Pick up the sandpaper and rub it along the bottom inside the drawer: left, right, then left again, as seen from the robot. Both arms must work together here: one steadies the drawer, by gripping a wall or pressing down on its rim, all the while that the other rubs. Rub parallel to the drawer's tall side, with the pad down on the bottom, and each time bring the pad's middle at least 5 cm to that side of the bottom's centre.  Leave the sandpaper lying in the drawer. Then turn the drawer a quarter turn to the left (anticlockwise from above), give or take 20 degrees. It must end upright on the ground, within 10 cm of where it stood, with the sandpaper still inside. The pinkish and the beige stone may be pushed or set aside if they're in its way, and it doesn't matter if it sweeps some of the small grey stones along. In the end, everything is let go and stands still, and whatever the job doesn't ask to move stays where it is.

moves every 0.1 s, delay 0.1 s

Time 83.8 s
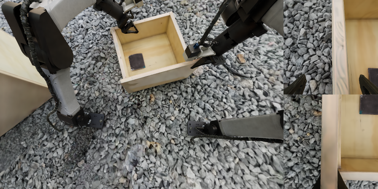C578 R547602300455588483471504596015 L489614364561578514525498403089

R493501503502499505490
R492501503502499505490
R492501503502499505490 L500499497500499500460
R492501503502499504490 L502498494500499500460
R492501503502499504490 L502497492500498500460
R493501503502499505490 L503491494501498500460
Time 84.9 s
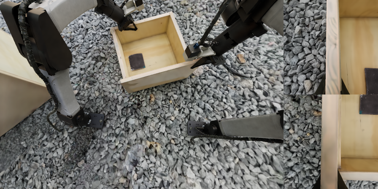C578 R547602300455588483472504596015 L489616361560579513526496403017

R493501503502499504490 L501491502
R493501503502499504490 L501491502
R493501503502499504490 L501491502
R493501503502499504490 L501492502
R493501502502499504490 L501492501
R493501503502499504490 L501492502
R493501503502499504490 L501492501
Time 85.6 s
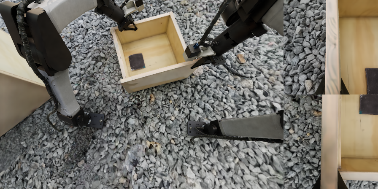C578 R547602300455588483472504596015 L489616361560579514526497403017

R493501503502499504490 L501492501
R493501503502499504490 L501493501
R493501503502499504490 L501493501
R493501503502499504490 L502493501
R493501503502499504490 L502493501
R493501503502499504490 L501493501
R493501503502499504490 L501493501
R493501503502499504490 L501493501
R493501503502499504490 L502493501
R493501503502499504490 L501493501
R493501503502499504490 L501493501
R493501503502499504490 L501494501
R492501503502499504490 L501494501
R492501503502499504490 L502494501
R492501503502499504490 L502494501
R492501503502499504490 L502495501
R492501503502499504490 L501495501
R492501503502499504490 L501495501
R492501503502499504490 L502495501
R492501503502499504490 L502495501
R492500503502499504490 L502495501
R492501503502499504490 L502496501
R492500503502499504490 L502496501
R492500503502499504490 L502496501
R492500503502499504490 L502496501
R492500503502499504490 L502496501
R492500503502499504490 L502496501
R492500503502499504490 L501496501
R492500503502499504540 L502496501
R492500503502499504540 L502496501
R492499504502499504540 L502496501
R492494507504500504528 L501497501
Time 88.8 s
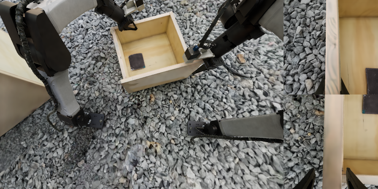C578 R547604299455588482470504595060 L489615361560579514526498403017

R493493506503501504521 L501497501
R494493504502501504508 L501497501
R496493503502501503500 L502497501
R497494502 L501497501
R499495502 L501497501
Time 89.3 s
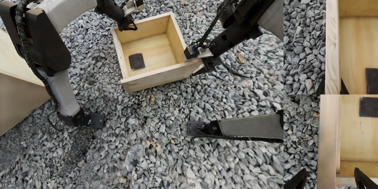C578 R545604300453587484470501595080 L489615361560579514526498403017

R501493501503501501500 L500497501
R502490501506501502500 L498498501500499499490
R505482501512501504500 L495498500500497500490
R508474501517501506500 L491499500499496500490
R511470500521500507500 L485500500499492500490
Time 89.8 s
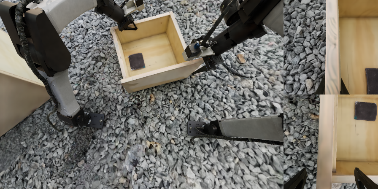C578 R545598301449586492470491595080 L489614361559579516527499404017

R513471500522500507500 L480503499498488501490
R512473501522499507500 L474507497497484501490
R512475502522499508500 L470510497496481501490
R513478504520501507500 L468511498496479500490
R514481504517504506500 L465511499496476501490
